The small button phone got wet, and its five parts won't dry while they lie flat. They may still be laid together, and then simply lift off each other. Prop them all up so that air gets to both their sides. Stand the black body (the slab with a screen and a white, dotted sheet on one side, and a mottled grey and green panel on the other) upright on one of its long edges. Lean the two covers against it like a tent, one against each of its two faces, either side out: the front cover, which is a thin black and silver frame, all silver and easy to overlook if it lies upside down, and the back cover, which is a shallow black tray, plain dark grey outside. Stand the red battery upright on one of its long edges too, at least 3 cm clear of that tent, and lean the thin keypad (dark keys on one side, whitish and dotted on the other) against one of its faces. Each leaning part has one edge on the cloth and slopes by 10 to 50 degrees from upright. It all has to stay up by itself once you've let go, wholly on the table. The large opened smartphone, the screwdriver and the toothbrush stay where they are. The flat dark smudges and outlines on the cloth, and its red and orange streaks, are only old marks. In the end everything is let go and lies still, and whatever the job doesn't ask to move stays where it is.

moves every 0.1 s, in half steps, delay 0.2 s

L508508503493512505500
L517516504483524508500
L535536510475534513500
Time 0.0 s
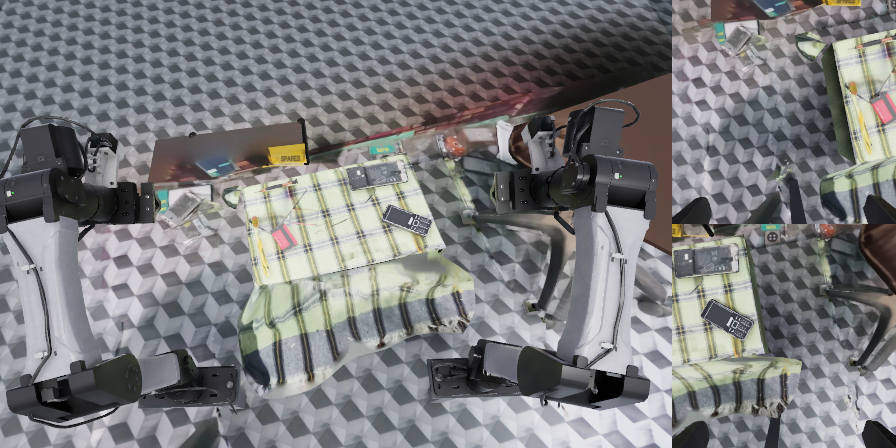C562 R583659350497587550600500506092 L407661346500589546600498504092

L552548512472540516500
L559556507474538515500
L557562505474532515500
L549566504474526515500
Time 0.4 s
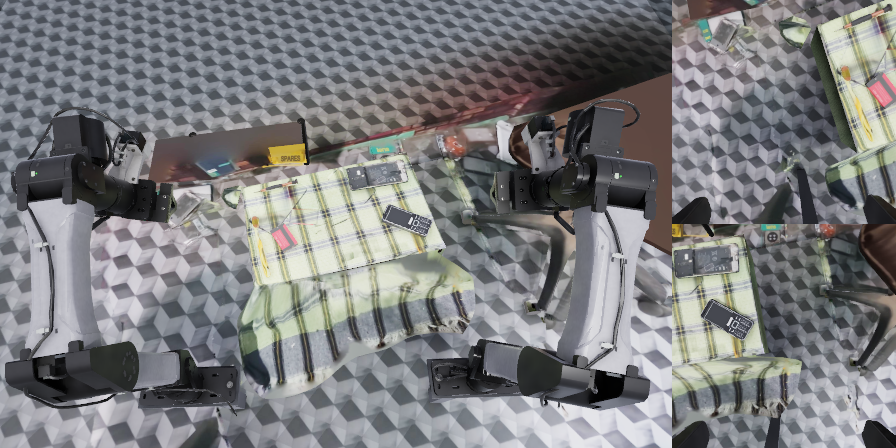C562 R583659350497587550600500506092 L414667350503592538599502487092

L550568510478522515500
L550568514480522515500
L549566518484520514500
L549566524485518512500
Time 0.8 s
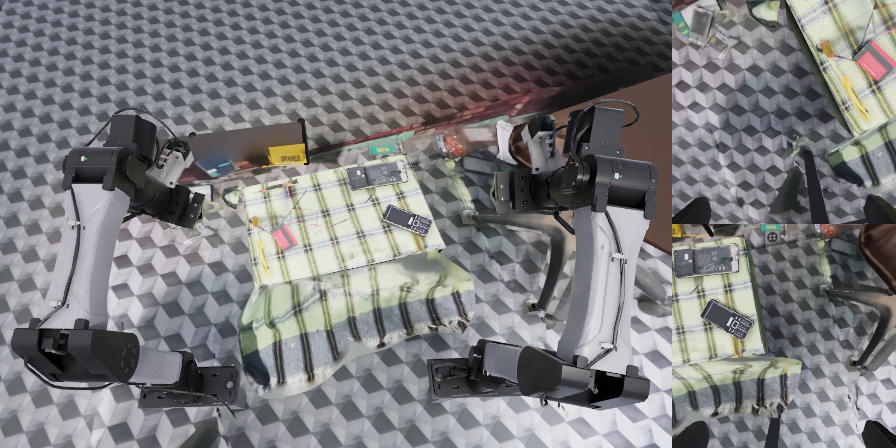C562 R583659350497587550600500506092 L424676351503597526596505471092

L549568524485516512500
L549566522487514512500
L551568522487514512500
L553568521487514512500
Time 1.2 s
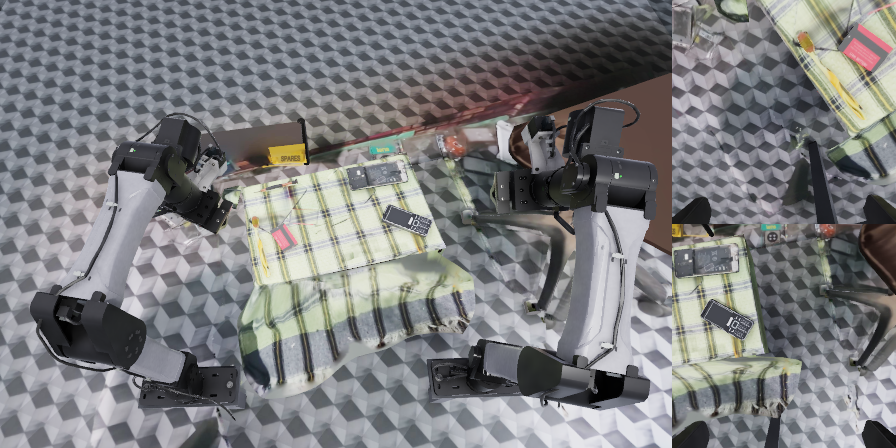C562 R583659350497587550600500506092 L433686354500598517591507459092

L551568520487514512500
L551570520485514512500
L551568518485516512500
L547562518485514510500
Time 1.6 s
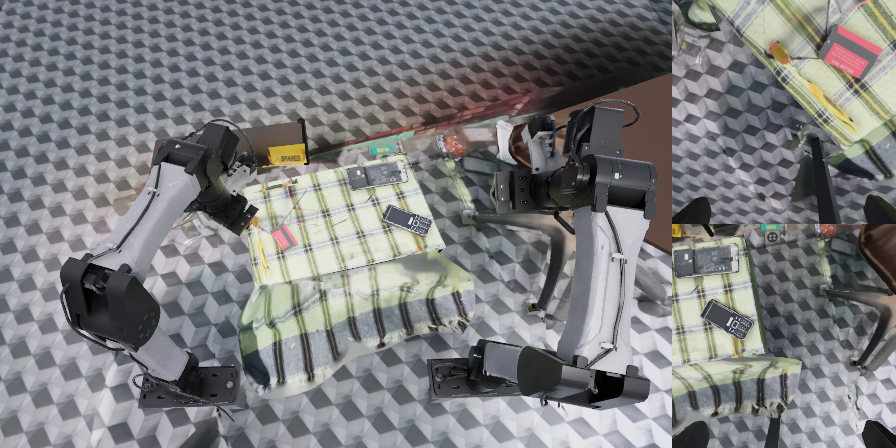C562 R583659350497587550600500506092 L443696357498599511586508449092

L551558522487516510500
L554552525489518509500
L545542523493516509500
L545546521489518509500
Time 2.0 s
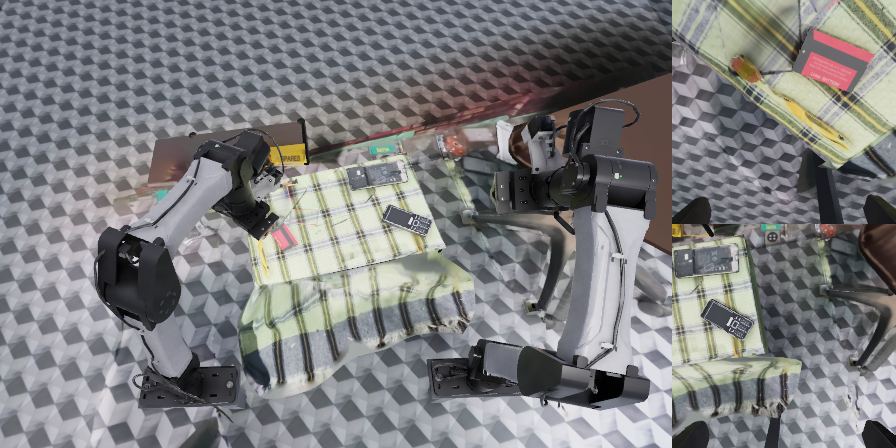C562 R583659350497587550600500506092 L451708360494600502581506442092

L544550517487522512500
L534538514489520509500
L529540504485522512500
L525534503485520512500
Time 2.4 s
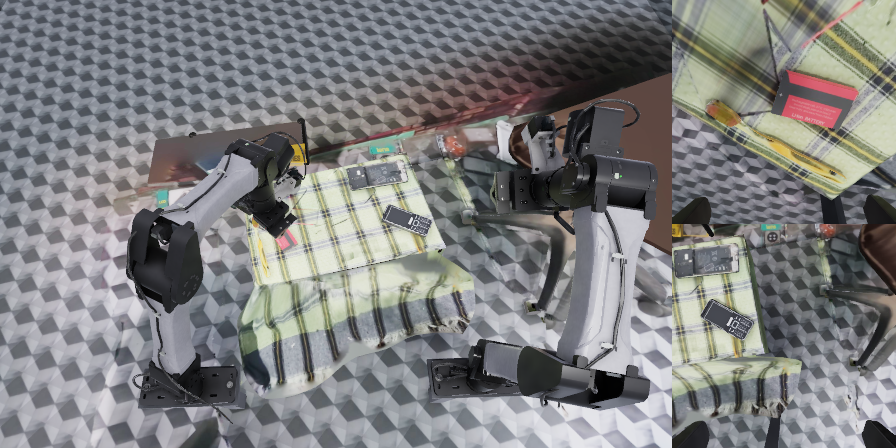C562 R583659350497587550600500506092 L459716364491600499576506435092

L523532505485520512500
L511526491483516512500
L504522483482516514500
L500516482480516515500
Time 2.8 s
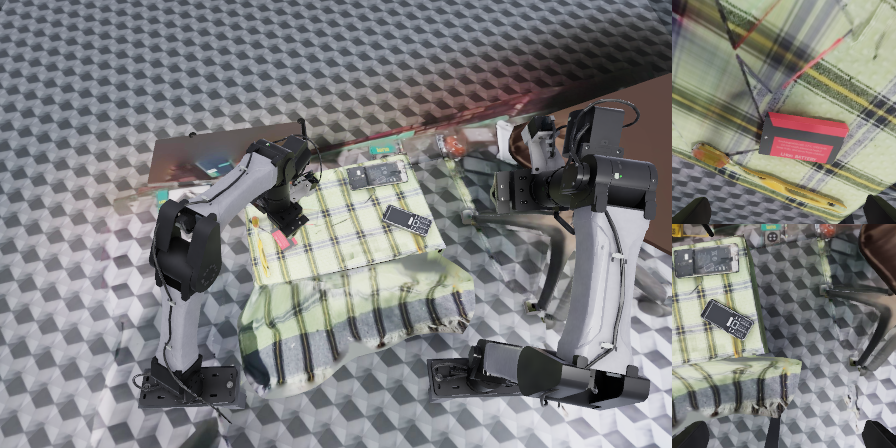C562 R583659350497587550600500506092 L465722367490599498570506429092

L500518484480518515500
L499520478480518515500
L495516474480516515500
L493514475480516517500
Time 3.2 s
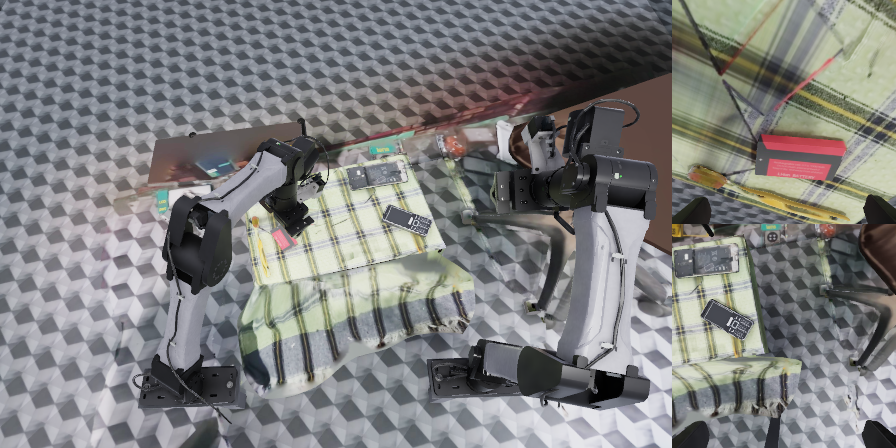C562 R583659350497587550600500506092 L467725369488599495566505425092

L493514477478518517500
L491516475476520517500
L486514471478516515500
L484506468480512515500
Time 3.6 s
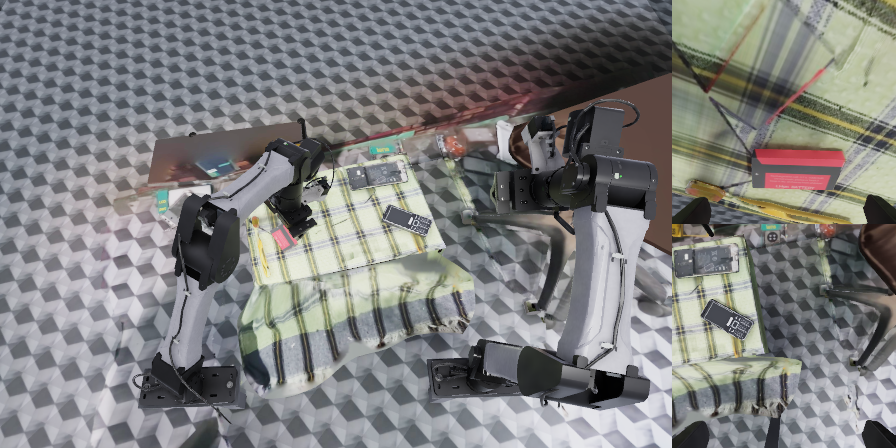C562 R583659350497587550600500506092 L469727370485599493561504421092

L484500470483508512500
L484500472485508512500
L487500473485506512500
L487500473485506512500
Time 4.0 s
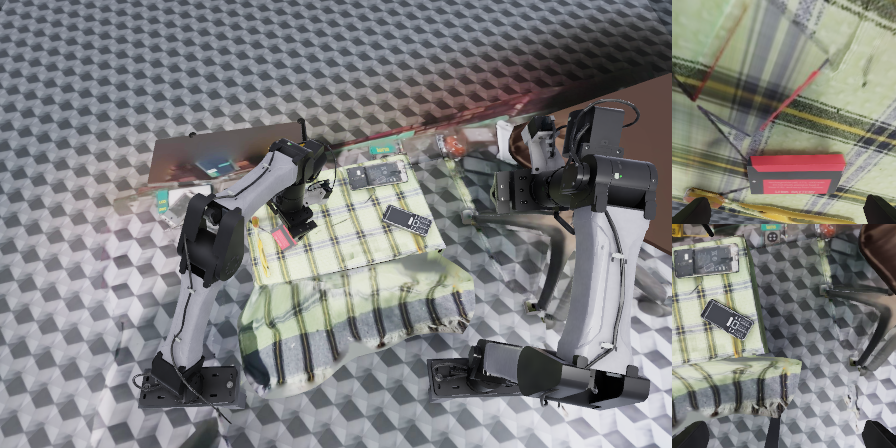C562 R583659350497587550600500506092 L469729369483598491558502419092

L487500475487504510500
L487500479489504507500
L490498485493502505500
L493500491
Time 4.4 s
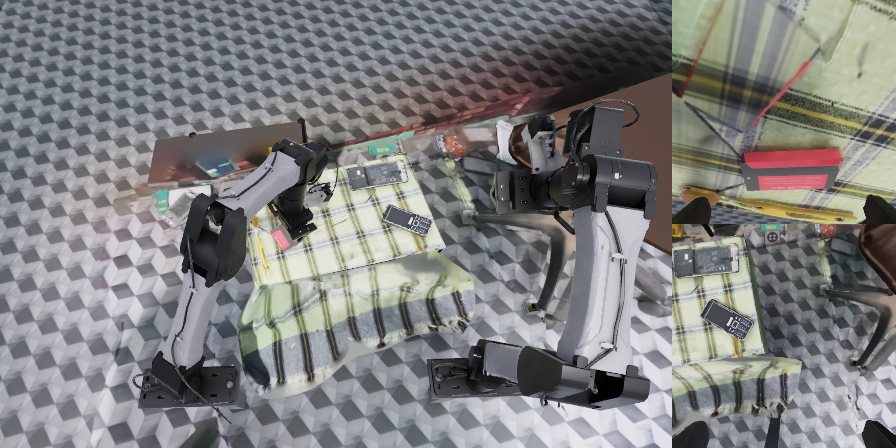C562 R583659350497587550600500506092 L468729367480597488556501417092

L498500496
hold
hold
hold
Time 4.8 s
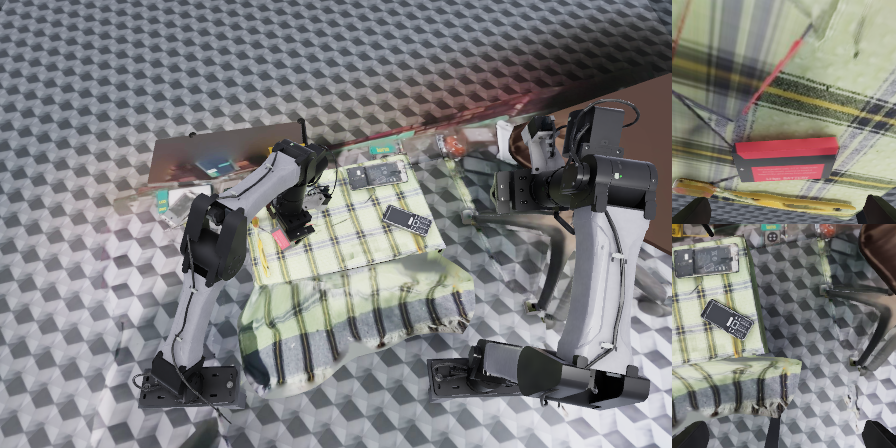C562 R583659350497587550600500506092 L467728366478596485556500417092

hold
L496514501
L492524501500500502500
L492524501
L494530503
L497534506
L499536506
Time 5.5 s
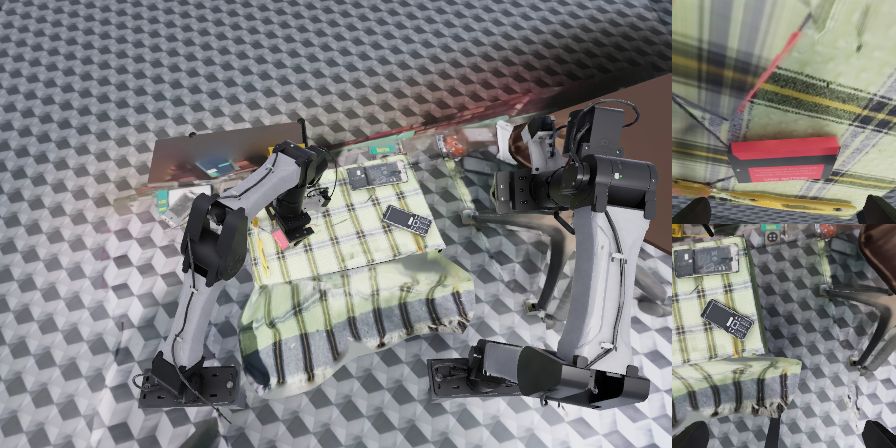C562 R583659350497587550600500506092 L466729365477596484556500417092

L499532508
L501530510
L501530510
L499530508
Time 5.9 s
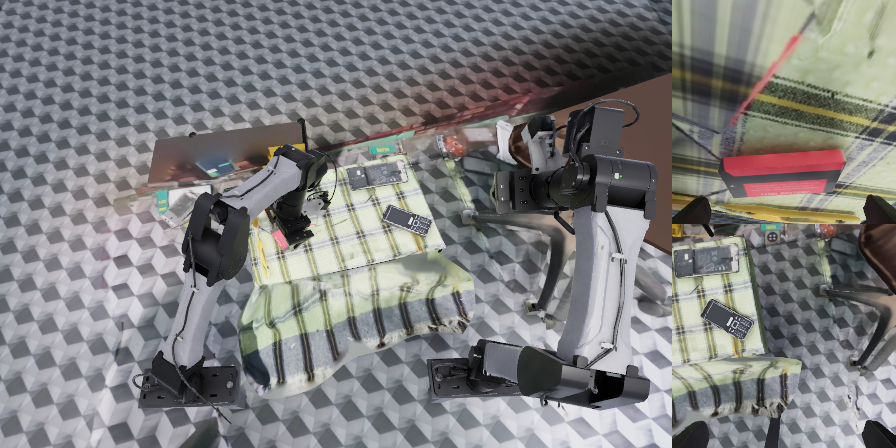C562 R583659350497587550600500506092 L466732365476596483556499417092

L499528506
L499524508
L499520508
L499518508
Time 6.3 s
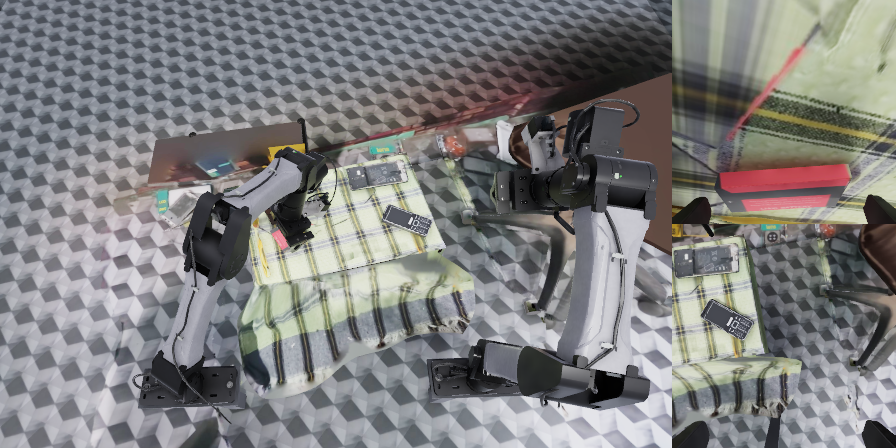C562 R583659350497587550600500506092 L466734365476596484555500417092

L499516506
L499516506
L499516506
L499512506
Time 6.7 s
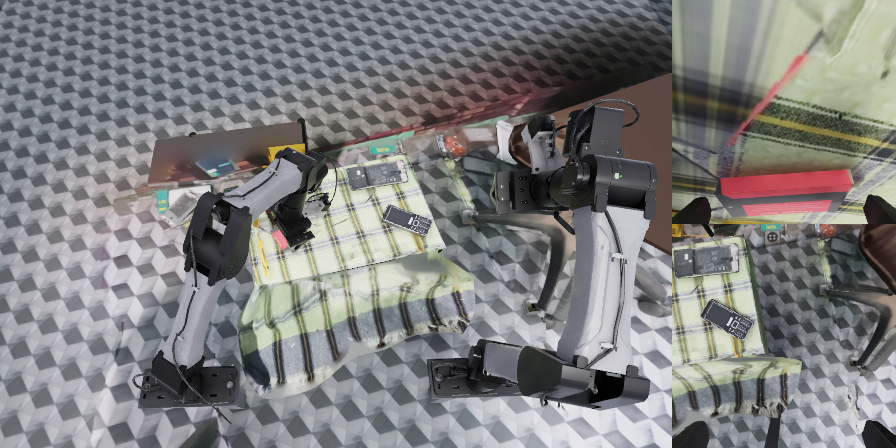C562 R583659350497587550600500506092 L466735365476596484555500417092

L501506506
L501504504
hold
hold
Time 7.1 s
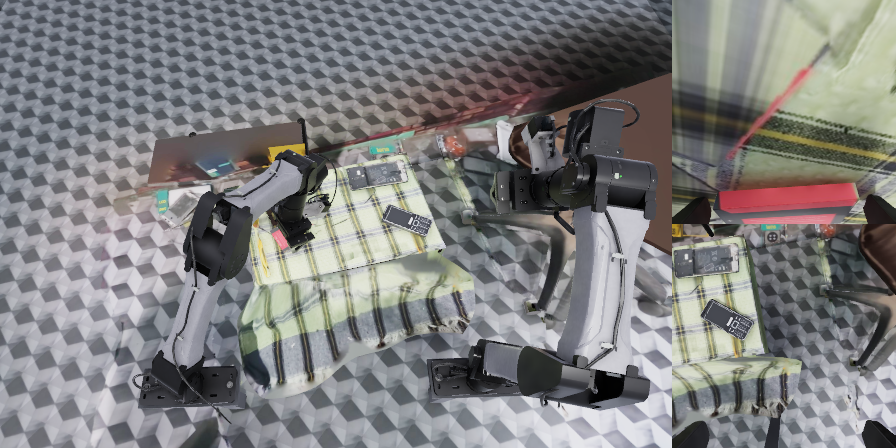C562 R583659350497587550600500506092 L466737365477596485555500417092

L500502502500498498460
L500502502500498498460
L500502502500498500474
L501502504502498500487
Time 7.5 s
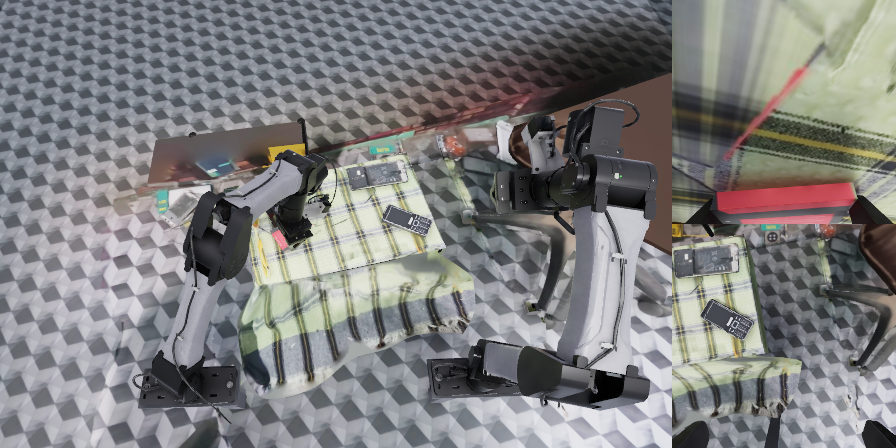C562 R583659350497587550600500506092 L466737365477596484555500417069

L501502504502498500487
L501502504502498500487
R493506505498484498492 L501492504
R485514508493468495492 L500482502
R470538518491458493500 L500464502
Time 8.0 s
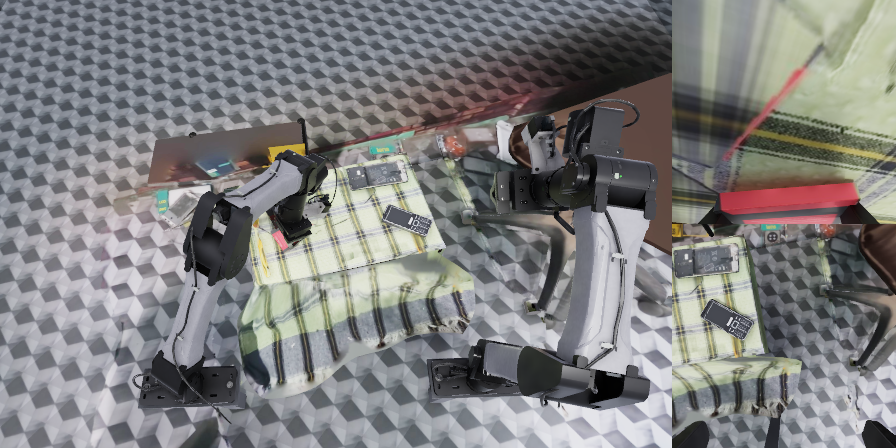C562 R583659350497587550600500506091 L466737365477596484555499417063

R457558526489452495500 L500448502
R455556524492458499500 L498442502
R456558532496462499500 L498444500502498500490
R455560540500464500500 L495450493502496500490
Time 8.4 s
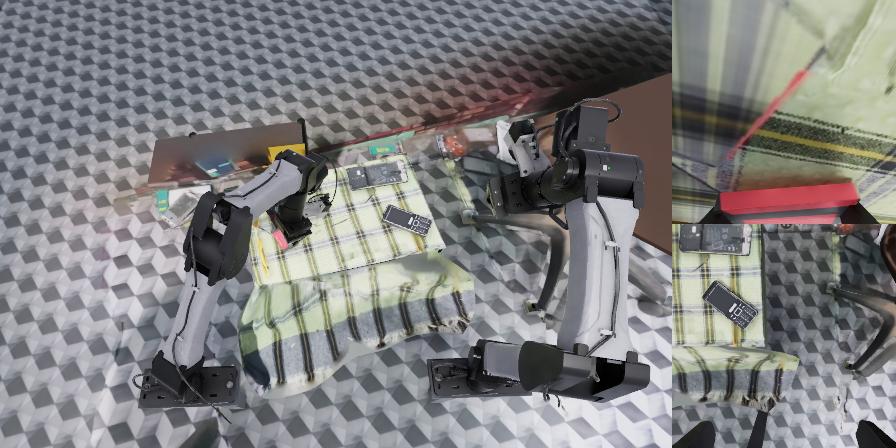C562 R580665351492590543597497523085 L467736366478596485555500417063

R449568543500464500500 L493452489504496498490
R462548537500474502500 L493452489504496498490
R463548539502476502500 L495448491508494497490
R461552541504474501500 L502440500515492492490
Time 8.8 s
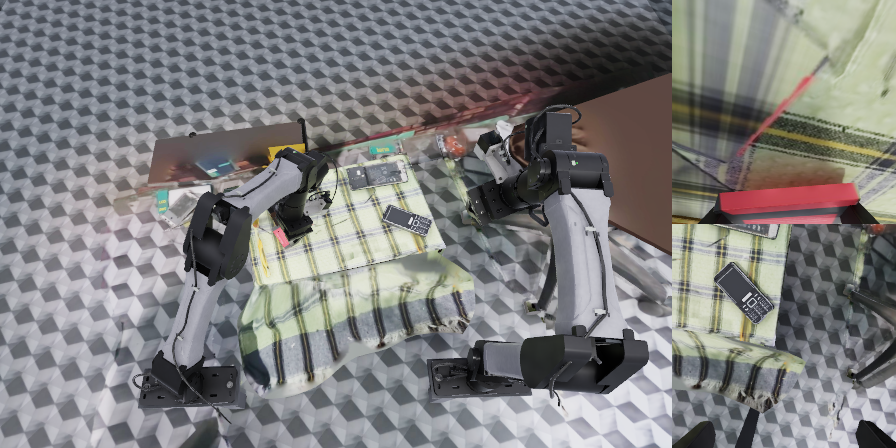C562 R574675355487592537592497539085 L467736366478596486555500417063

R451570541500470500500 L505436505519490490490
R462554533500478502500 L505436507517492490490
R462554535500478502500 L511438509521490489490
R460556537502478502500 L513442504523490487490
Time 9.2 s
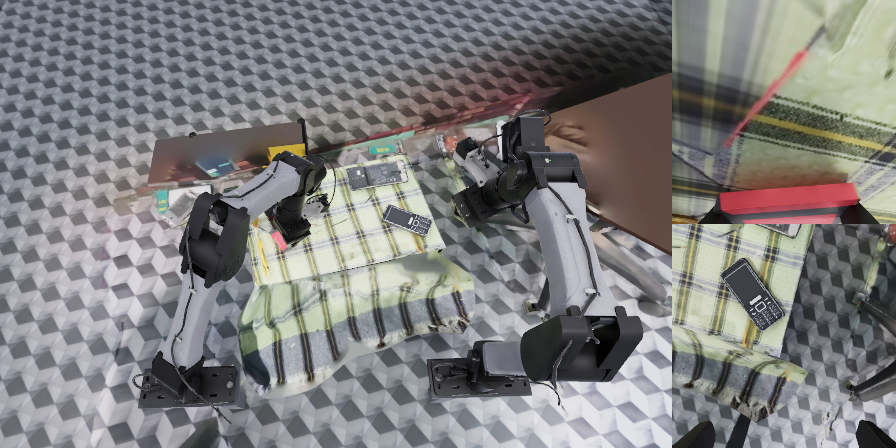C562 R569684359485593534587496550085 L466735365478597486557501418063

R450570539500472502500 L514440500525490487490
R461558529498478502500 L517438506523492487490
R462556531500478502500 L522436511524490485490
R460558533502476502500 L526438511526488485490
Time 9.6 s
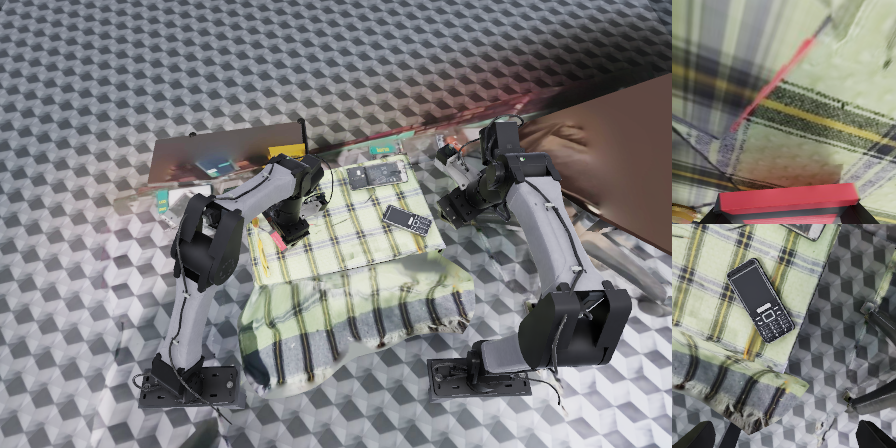C562 R564693363483594530581496558085 L466734364481598491560504420063

R450574535498472502500 L525438505526488483490
R461560525496478502500 L525440505524490485490
R461560527498476502500 L529438508526490485490
R459560527498474502500 L531438508528490482490
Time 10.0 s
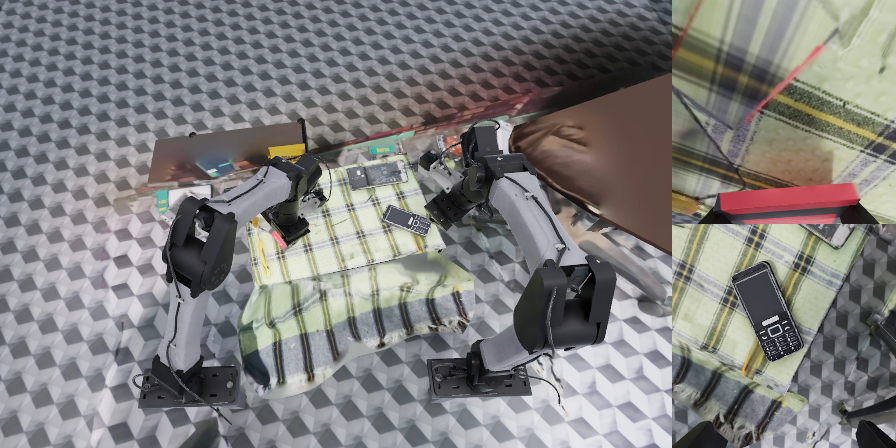C562 R559702367482594527574495567085 L466733365485599498564508423063

R451576528496468502500 L531436506528490482490
R449588527492462501500 L535430508534488480490
R451590526492458501500 L542426511538486479490
R462564519496466502500 L538430511532488482490
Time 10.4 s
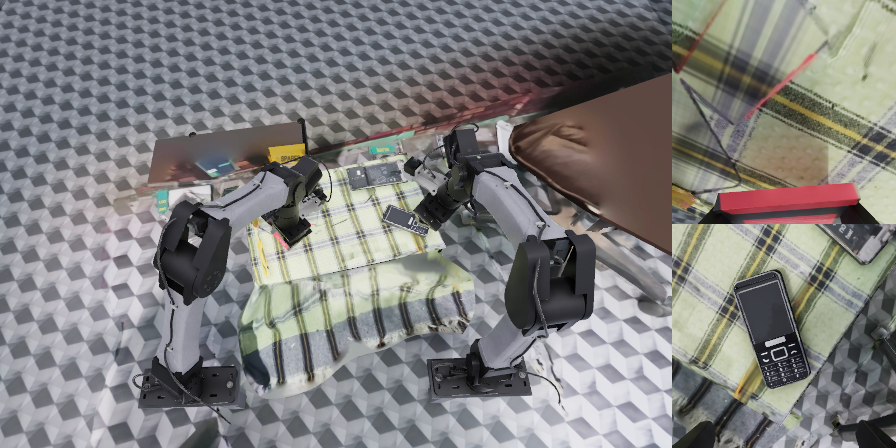C562 R554712371480595523566496575085 L468731364489599504567511427063

R468546518498464502500 L540430515534486480490
R470530520498460502500 L540430515538484479490
R474520517498468502500 L544428511539482477490
R477512511499478504500 L552420512543482474490
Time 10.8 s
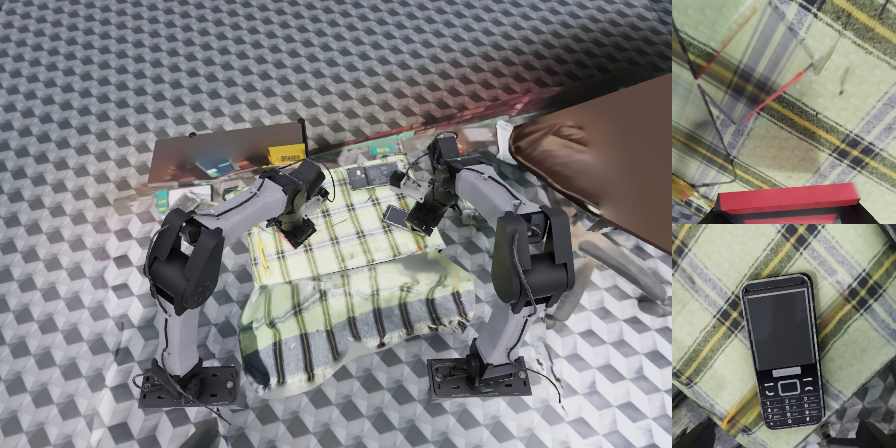C562 R551724373480597515552498585085 L472728364493599514572515432063

R482500502499488506500 L557416517545480472490
R484496502499492506500 L555418517547480472490
R484496502499494506500 L555418517547478472490
R484496502497494506500 L555418517547478472490
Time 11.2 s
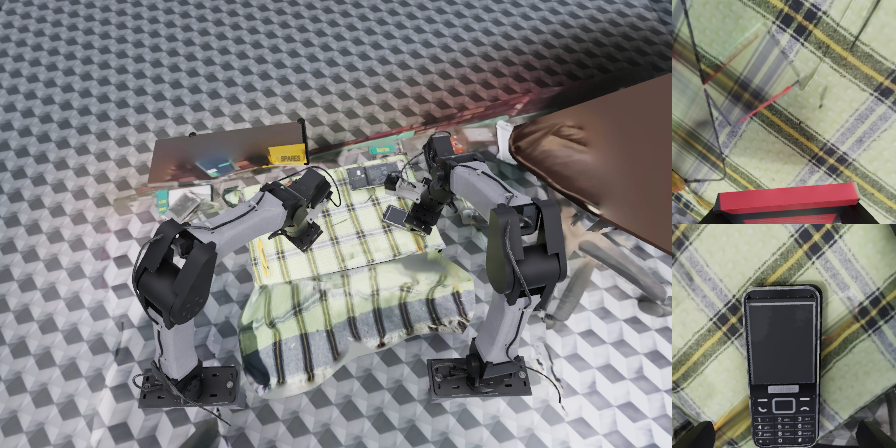C562 R549726374480597513544497590085 L477725363497596527577519439063

R488498502497496506500 L557418519547478472490
R492500497497498504500 L557416521547478470490
R497504492 L543422521539482473490
R499504492 L541422521537484473490
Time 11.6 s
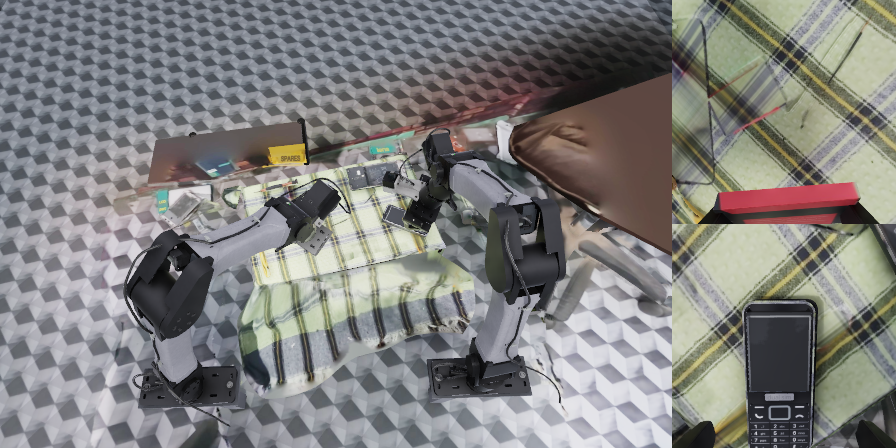C562 R548725376477596514542497591085 L483722362501591541583523449063

R501504494 L539422519535484475490
R501504494 L540422515535486475490
R503504494 L536424514531488478490
R501502494 L532424514529490478490
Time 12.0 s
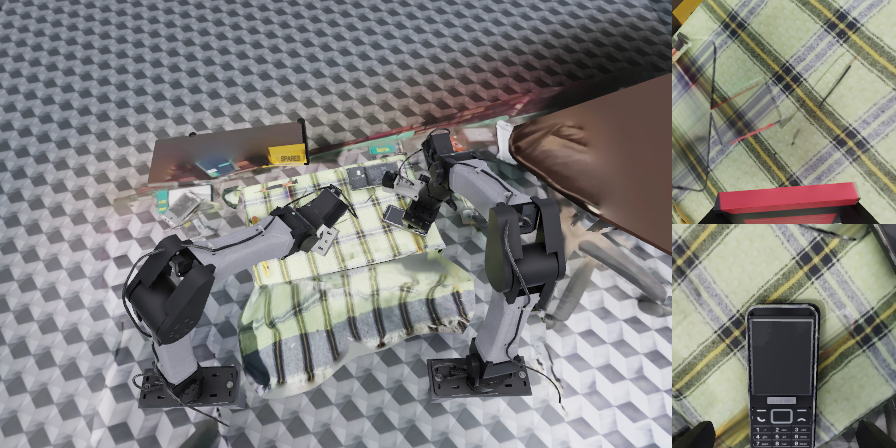C562 R547725376476596513542498591085 L487721363502586550587524456063

R501502494 L530424516529488476490
R501502496 L532426512529490476490
R501502496 L534426510529490476490
R502502498 L534424510529490476490
